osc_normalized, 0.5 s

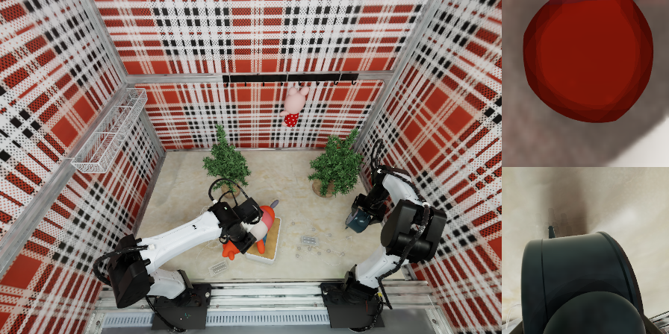R 255 -407 105, -14 5 -99, -60 -80 4, 62. L 161 88 129, 12 -14 -98, -73 -69 1, 64. Camera -121 55 879, 65 0 -76, -1 -100 0

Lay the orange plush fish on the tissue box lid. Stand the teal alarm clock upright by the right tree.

[0.002, -0.002, -0.133, 0.001, -0.014, 0.006, -0.32, 0.004, 0.006, -0.131, 0.001, -0.003, 0.002, -0.36]
